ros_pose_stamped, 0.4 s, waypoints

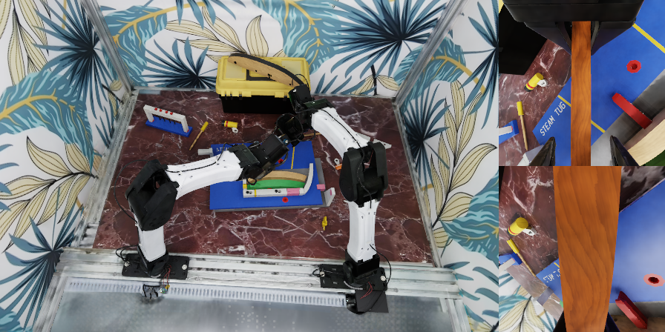R 432 -55 111, 14 51 -85, -59 -65 -48, 20. L 341 1 141, 67 -5 -74, -59 -64 -49, 47. Camera -179 10 979, 50 2 -87, 5 -100 1
right_pose: {position: {x: 0.4323, y: -0.0546, z: 0.1112}, orientation: {x: -0.908, y: 0.320, z: 0.021, w: 0.271}}
right_gripper: {position: 0.0199}
left_pose: {position: {x: 0.3406, y: 0.0014, z: 0.1411}, orientation: {x: -0.841, y: 0.402, z: -0.336, w: 0.133}}
left_gripper: {position: 0.0467}

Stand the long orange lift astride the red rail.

right_pose: {position: {x: 0.4320, y: -0.0548, z: 0.1111}, orientation: {x: -0.908, y: 0.320, z: 0.022, w: 0.270}}
right_gripper: {position: 0.0000}
left_pose: {position: {x: 0.3571, y: 0.0046, z: 0.1179}, orientation: {x: -0.845, y: 0.400, z: -0.329, w: 0.134}}
left_gripper: {position: 0.0479}
